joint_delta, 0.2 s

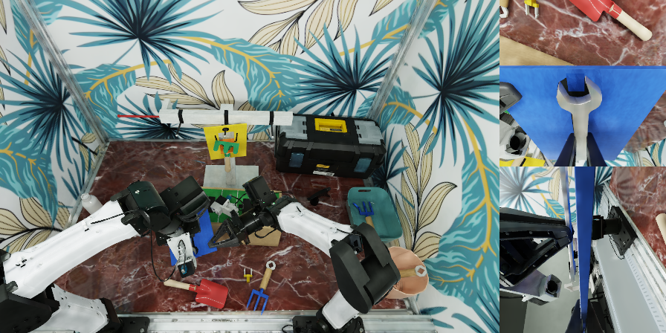R joints 36 92 58 -22 -79 36, 170 18 218, -49 86 -14, 3 -14 -99, 4. L joints -53 83 87 -79 -10 110, 199 88 232, 27 -9 -96, -28 95 -16, 13. Camera -108 -64 896, 62 -2 -78, 0 -100 2

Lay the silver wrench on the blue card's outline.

R500500500500500500496 L498506496506495498487
